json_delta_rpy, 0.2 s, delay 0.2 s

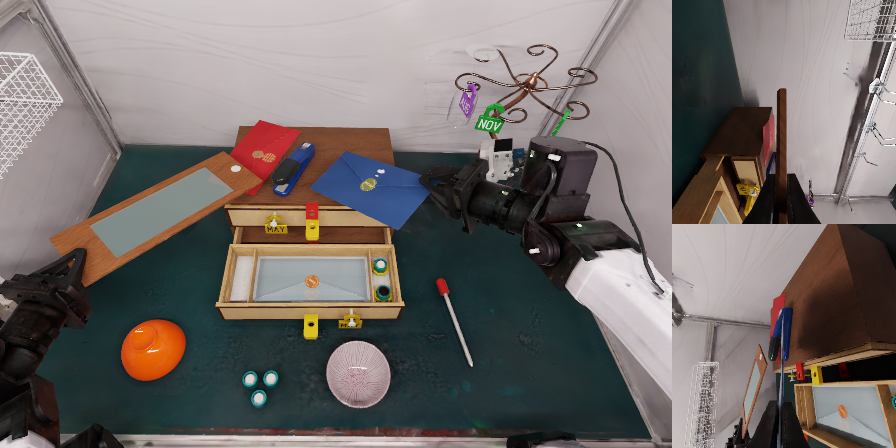R 380 -165 278, 68 65 -34, -6 -41 -91, 3. L 265 364 221, 99 -7 -7, 6 -5 100, 6. Camera -20 -4 688, 61 -3 -79, 0 -100 3

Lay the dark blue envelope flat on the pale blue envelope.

{"right": {"position": {"x": 12.9, "y": 33.7, "z": -22.9}, "rotation": {"roll": 1.1, "pitch": 1.3, "yaw": 12.8}, "grip": 0.00}, "left": {"grip": 0.00}}
